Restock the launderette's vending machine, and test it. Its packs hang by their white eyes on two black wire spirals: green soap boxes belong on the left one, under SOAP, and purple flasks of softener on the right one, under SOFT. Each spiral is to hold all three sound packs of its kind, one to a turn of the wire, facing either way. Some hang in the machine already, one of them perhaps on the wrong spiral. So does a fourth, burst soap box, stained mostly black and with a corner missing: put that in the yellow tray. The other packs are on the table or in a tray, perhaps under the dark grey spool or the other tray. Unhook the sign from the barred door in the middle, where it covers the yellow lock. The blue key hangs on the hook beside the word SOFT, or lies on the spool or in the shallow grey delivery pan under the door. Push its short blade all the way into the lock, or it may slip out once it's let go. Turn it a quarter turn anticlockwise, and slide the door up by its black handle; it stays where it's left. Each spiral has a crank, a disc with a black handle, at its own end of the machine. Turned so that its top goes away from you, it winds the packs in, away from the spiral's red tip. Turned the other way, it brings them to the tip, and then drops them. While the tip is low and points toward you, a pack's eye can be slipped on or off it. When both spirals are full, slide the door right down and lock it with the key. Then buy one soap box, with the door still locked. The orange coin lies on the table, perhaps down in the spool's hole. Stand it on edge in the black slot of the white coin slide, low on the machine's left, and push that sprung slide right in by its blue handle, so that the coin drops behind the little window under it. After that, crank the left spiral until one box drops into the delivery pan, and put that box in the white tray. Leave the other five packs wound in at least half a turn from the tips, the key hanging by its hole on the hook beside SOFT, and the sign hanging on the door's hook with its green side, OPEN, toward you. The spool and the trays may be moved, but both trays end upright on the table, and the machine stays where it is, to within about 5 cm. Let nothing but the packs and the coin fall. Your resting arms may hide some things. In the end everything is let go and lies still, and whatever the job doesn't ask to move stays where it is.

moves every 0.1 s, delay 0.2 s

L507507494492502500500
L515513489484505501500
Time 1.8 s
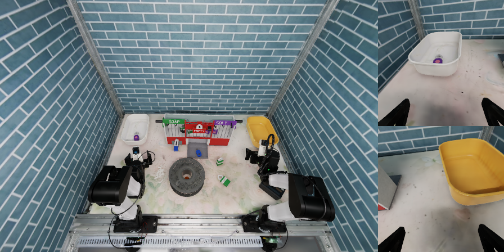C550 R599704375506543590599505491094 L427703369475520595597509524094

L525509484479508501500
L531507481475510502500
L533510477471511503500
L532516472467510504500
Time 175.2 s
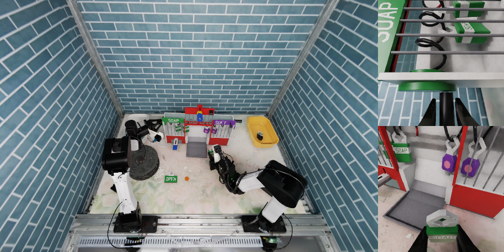C550 R531699370475524594596493528035 L459684413581502559500600497025

R477477518513506506490
R476476519513506506490
R469473523515506506490
R474476517513505505490
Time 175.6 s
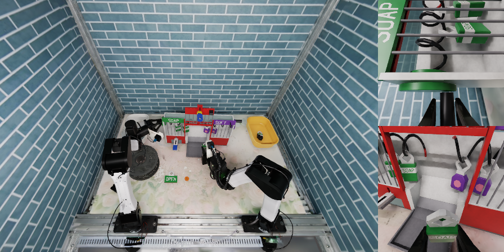C550 R520693378478512597597495522035 L459684413581502559500600497025

R478479519512504505490
R482484521510503505490
R482487524509502505490
R484490521507501504490
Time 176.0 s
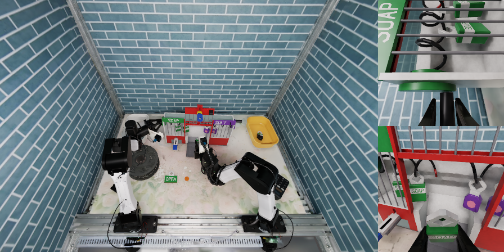C550 R513689383481502598598497519035 L459684413581502559500600497025

R491492513506501503490
R496495513504501502490
R500498513503501502490
R500500515503501502490
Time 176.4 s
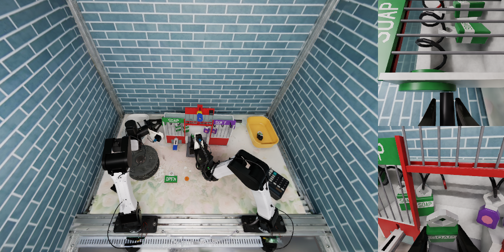C550 R508687388481497598598498519035 L459684413581502559500600497025

R500502514
R499502512
R498501511
R497500511
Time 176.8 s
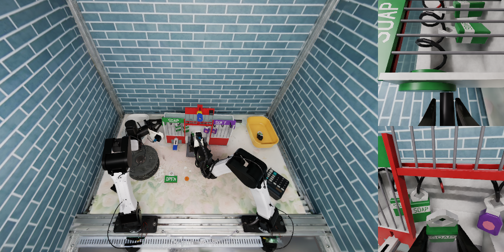C550 R508688392483497599599499517035 L459684413581502559500600497025

R497501511
R497502508
R498502505
R498502503
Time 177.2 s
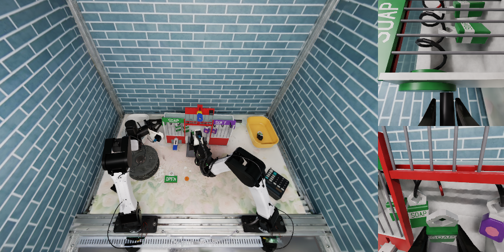C550 R508687395483496599599499517035 L459684413581502559500600497025

R498502502
R498502502
R498502503
R499501502
R499499502
R500496501
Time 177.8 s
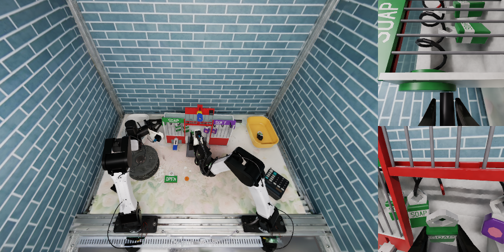C550 R508689395482496598598499518035 L459684413581502559500600497025

R500496500
R500497500
hold
hold
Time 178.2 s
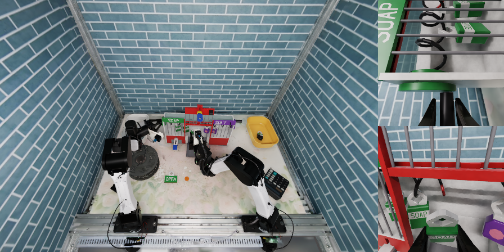C550 R508688395482495598598499518035 L459684413581502559500600497025

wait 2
R497501508
R494502516499499499490
R492503522
R493507523498499497490
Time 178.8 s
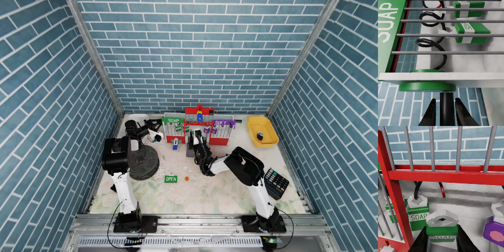C550 R507686398482492598598501518035 L459684413581502559500600497025

R495509520497500497490
R497510516497500497490
R498509509497499497490
R499509505497499497490
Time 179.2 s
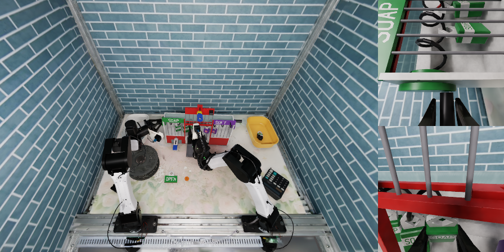C550 R506685405483491598598501517035 L459684413581502559500600497025

R499508503497499497490 L500500500500500500486
R499508502497500497490 L500500500500500500486
R499507502497500497490 L500501500500500500492
R499507502497500498490 L500503500499500500495
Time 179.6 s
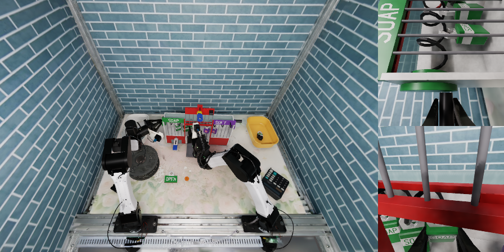C550 R505685405482492598598501518035 L459683413581501559500600498017

R500506501 L500503500499500500495
R500505500 L501503500499500500495
R499504499 L500503500499500500505
R499502499 L500502500
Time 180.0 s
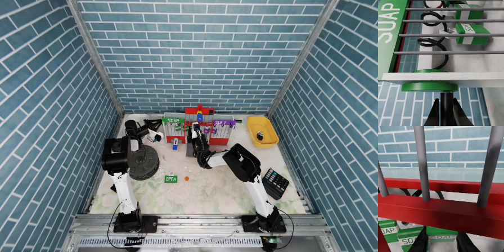C550 R505687406482494598598499518035 L459683413581501559500600498017

L500508491498504500500
L500513483497508500500
L501513483497508500500
L502505481499512500500
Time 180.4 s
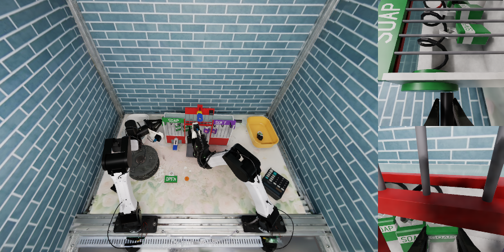C550 R505687406482495598598499518036 L459683412581501559500600498017

L502499482500515500500
L502498483501515500500
R500498499 L502495483502515500500
L502492485503515500500
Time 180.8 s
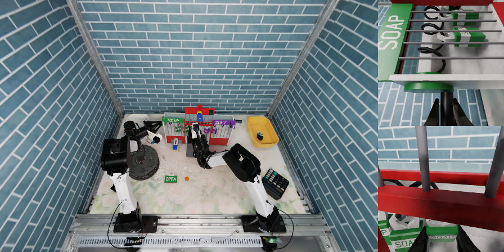C550 R505688406482495598598498518036 L459684409585501553500600497017

L502489486503515500500
L502487488503514500500
L502486490504513500500
L502491493503509500500
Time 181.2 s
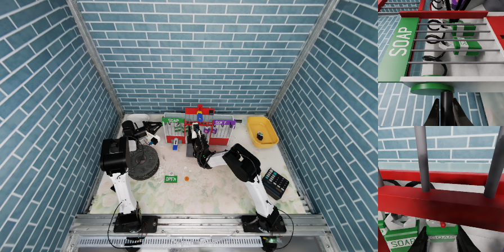C550 R505688406482495598598499518036 L459683406589501546500600498017

L502495496503505500500
L502497498502503500500
L502497498502503500500
L502497498502503500500
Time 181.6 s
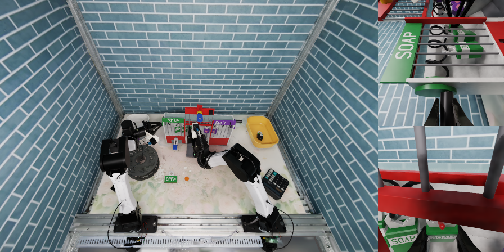C550 R505687406482495598598499518036 L459682406590501544500600498017

L502497498502503500500
L502497498502503500500
L502497498502503500500
L502497498502503500500
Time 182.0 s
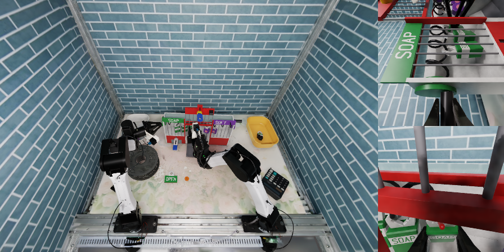C550 R505687406482495598598499518036 L459682406590501544500600498017

L501497499502503500500
L501498499502503500500
hold
hold
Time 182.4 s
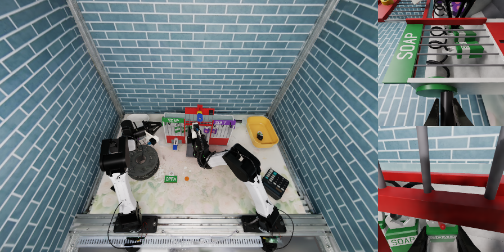C550 R505687406482495598598499518036 L459682405590500543500600499017

hold
hold
hold
L499501502
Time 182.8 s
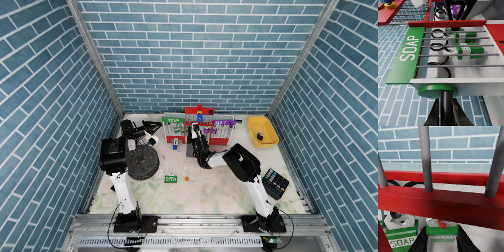C550 R505687406482495598598499518036 L459681405591500541500600500017

L499501502
L499501502
L499501502
L499501502
L499501502
L499501502
L500501502
L499501502
L499501502
L499501502
L499501502
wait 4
R500499500501500500514
R500500500501500500513
R500499500501500500512
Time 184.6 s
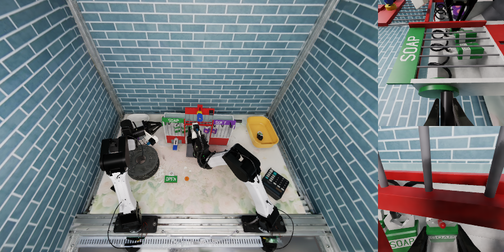C550 R505687406482495598598499518036 L459681405591500540500600501017

R499503500
R499505500
R499506500498499498500
R499505500
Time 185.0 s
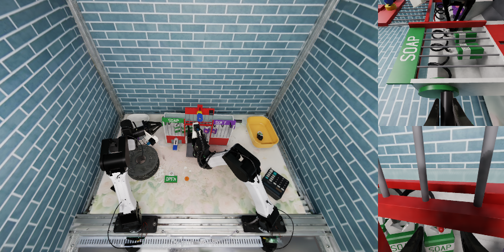C550 R506686406482493598598501518047 L459681405591500540500600501017

R499505500
R499505500
R500505500
R503500486499500499500
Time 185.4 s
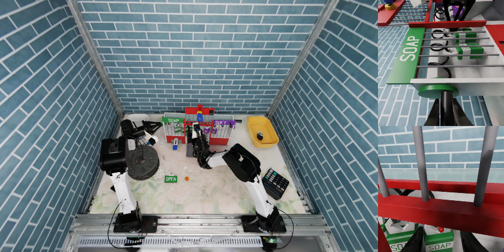C550 R505686406482493598598500518047 L459681405591500540500600500017

R506494473501501500500
R506488476
R505471472506499502500
R508461469509498502500
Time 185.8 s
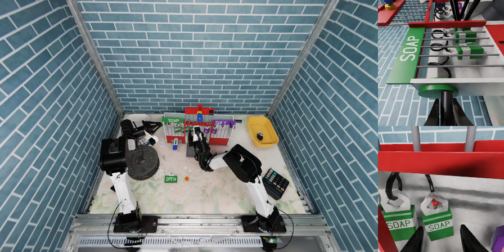C550 R508692400482499598598496518047 L459681405591500540500600500017

R514461463510497500500
R518458466513495496500
R522456471516493491500
R517463482514494492500
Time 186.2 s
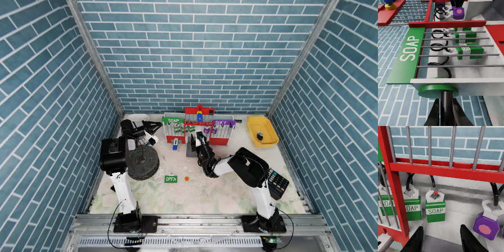C550 R512686390479496598597491521047 L459681405591500540500600500017

R518462483515492489484 L500488499501504501500
R521463482516491486484 L500477497502509501500
R527465476517490482491 L501465495504514501500
R528462475519489482500 L503454491508518500500
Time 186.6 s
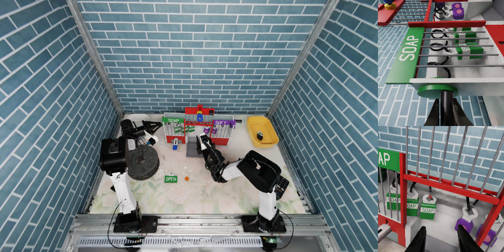C550 R519680383471491595593475526032 L459682405592501539500600498017

R515468482516490488500 L503459492508514500500
R514472480515490487500 L503470492506510500500
R515475477515489484500 L503476488504509501500
R524477471516488481500 L503475492505506501500
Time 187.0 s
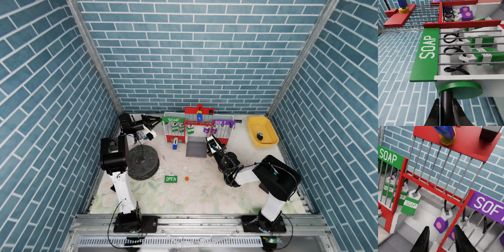C550 R528673377462486591585456529032 L459674408594498533501600502017

R527475471517487480500 L503473496506503501500
R524482472516486478500 L503476500508499501500
R521489472515485477500 L503478504508496501500
R520494474514485476500 L502487508507491501500
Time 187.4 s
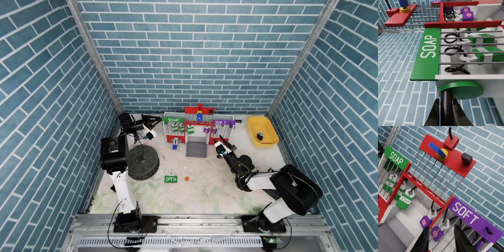C550 R540666368452480586573437527032 L459673408595498533501600501017

R520496475513484476500 L500496511506485501500
R520496478514484476500 L500500512503483500500
R521498481514484476500 L499505511500483499500
R521504491514484476500 L499503503499491499500
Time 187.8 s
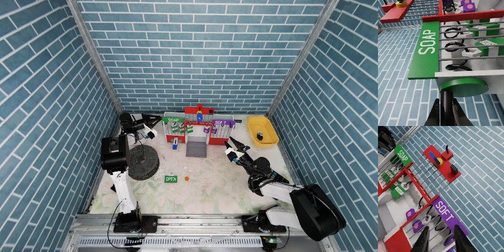C550 R552661362440479577553417519032 L459673412590497543500600506016

R522509500513484476500 L499501496499498500500
R520511513512485478500 L500499492
R517504521513486481500 L502499491
R515502526514488483500 L503499491
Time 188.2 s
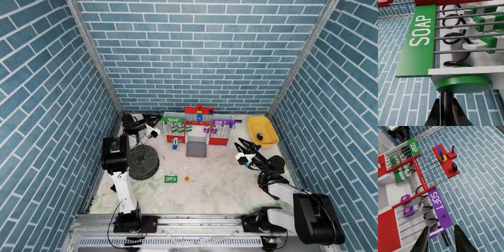C550 R562665363431486571535408516032 L459673414588497547500600506016

R515504528513490485500 L503499491
R516507531512491486500 L502499491
R517509534510492487500 L502499491
R513507526508494490500 L503499491
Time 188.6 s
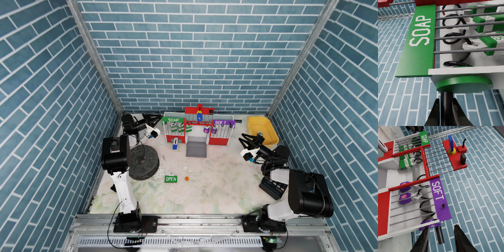C550 R569668373423491563519402509032 L459673414588497547500600507016

R514509527506495491500 L503500492
R516513530504496492500 L502500494
R521517538503496492500 L502501495
R517516532501497494500 L502501496
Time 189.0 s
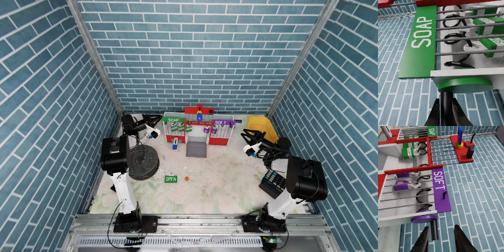C550 R574669382419493559509400499032 L459673413587497549500600506016

R512514530500498495500 L502501496
R508511529500498496500 L502501496
R508509531500499496500 L502501497
R507510528498499497500 L502501497
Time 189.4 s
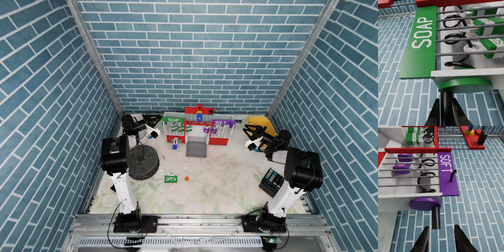C550 R578671392418495557502400494032 L459673413587497549500600506016

R504510523497499499500 L502501497
R501509519497499500500 L502501497
R500509517497499501500 L502501498
R500507515497499501500 L502501498
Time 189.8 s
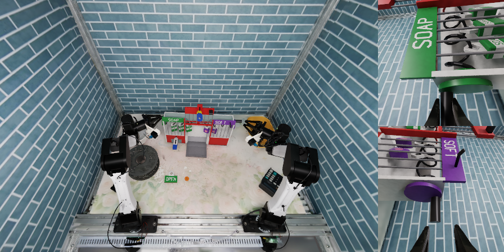C550 R581672399418497557499400492032 L459673412588497548500600506016

R499505515
R498505515
R497505515497499501500
R498507514497499501500
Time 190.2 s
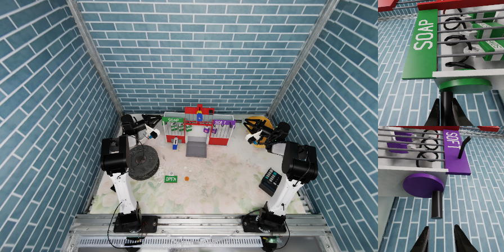C550 R581672402418496557498400491032 L459673412588497547500600506016

R499507511497500501500
R499507508496500501500
R499507507496500501500
R499507507496500501500
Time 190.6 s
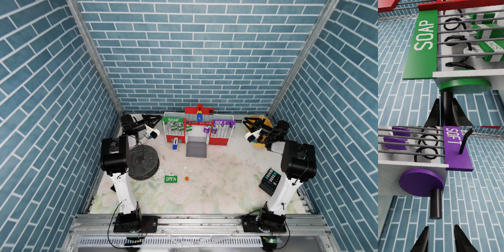C550 R581672403418496557498400491032 L459673412588497547500600506016

R499506507497500501500
R499505506
R499505504
R500503502
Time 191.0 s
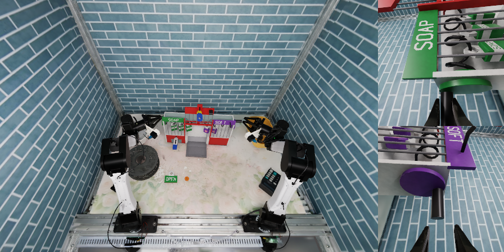C550 R581673404417497556499400493032 L459673412588497547500600506016

hold
hold
hold
R491499499500498500500 L500501501500500500520
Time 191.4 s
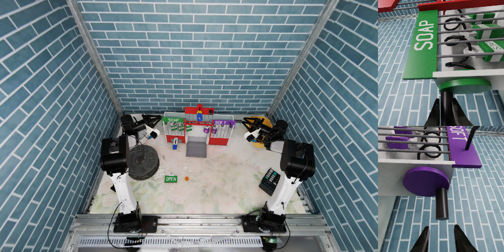C550 R580674405418497557499400494032 L459673412588497547500600506016

R481500497500496500500 L500501501500500500520
R472500496500494500500 L498500503500498500513
R469500495500493500500 L496498507501495500500
R480500496500495500500 L496497508502495500500
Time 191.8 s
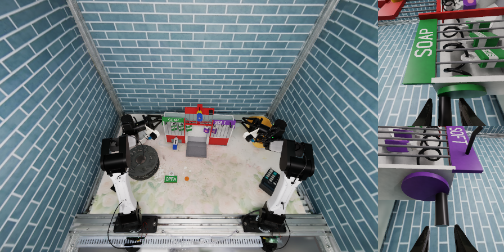C550 R576674405416497554499400494032 L460674410591498542500600504035

R492500498 L496497507502495500500
L481497508502492500508
L467497508502490500508
L469497506502491500505
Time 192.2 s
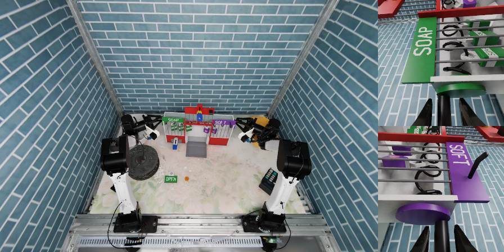C550 R570674404413497550500400494032 L459674411589498545500600504039

L461497505502490500500
L460497504502490500500
L468497503502493500500
R501500499500500500479 L479497502501495500500
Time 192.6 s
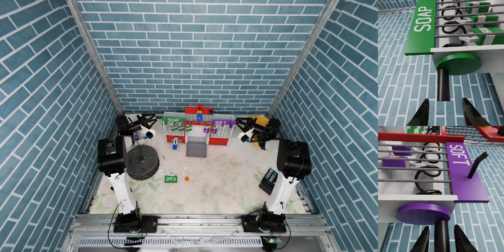C550 R570674404413497550500400494032 L449674413585498553500600504043

R501500499500500500479 L491498501
R501500499500500500489 L496499495498496498500
R501499499501500500494 L496501489494492496500
R501499499501500500494 L495502479488488493500
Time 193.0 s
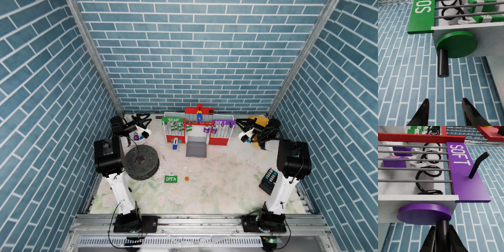C550 R570674404413497550500400494017 L443674413582498557500600504043

R501499499501500500495 L493493473487486492500
R501507504498507500505 L491487471486484491500
R502515508496513500500 L489490471485484490500
R503524512494519500500 L488497474483483489525
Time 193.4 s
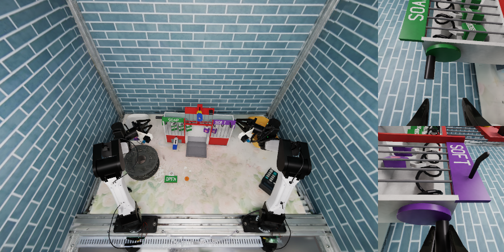C550 R570674404413497550500400494017 L443679404575503566507599489043

R504532516491524501500 L488502478482482488525
R505536513488522501500 L486503487482481488513
R505539508487519501500 L484503495483480489500
R504537502487514500500 L483504502483480489500
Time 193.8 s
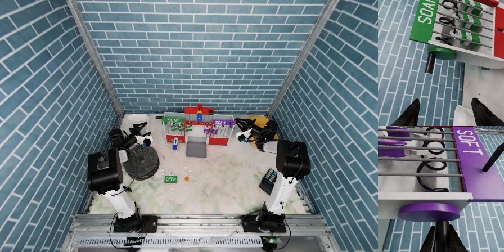C550 R570677407422498563500400496017 L441681396564509576519594473068

R503535498488510500500 L483506504483480489500
R503528496490506500500 L484506505483480489500
R504524495491504500500 L487505505485481490500
R503523495491504500500 L491501503489485492500
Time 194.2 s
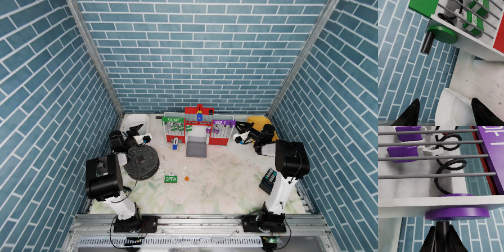C550 R570683406426501567500400501017 L435685396547520586536585461068

R501520494492501500500 L493498503492488494500
R501516493493498500500 L493495503494490495500
R500513492494496500500 L494493503496491495500
R501511490494494500500 L495490504497492496500
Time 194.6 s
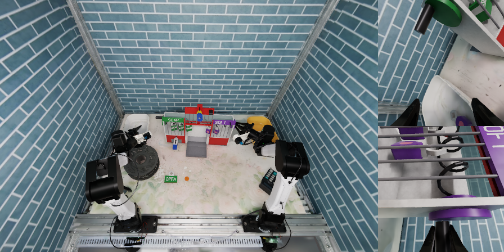C550 R570683406426501567500400501017 L433689396538529588544578456068

R500509490495493500500 L495487505498492496500
R500507491496494500500 L497483505501495497500
R501506493496495500500 L498480506503497498500
R501506495497497500500 L499477507505499500500
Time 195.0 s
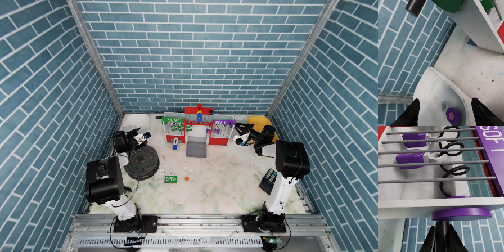C550 R570684405423502564500400503017 L431693395532535588551572453068

R501505496497497500500 L500475507506499500500
R501505496497498500500 L500474508507500500500
R501505496497498500500 L501474507507500500500
R501505497 L501477507507501500500
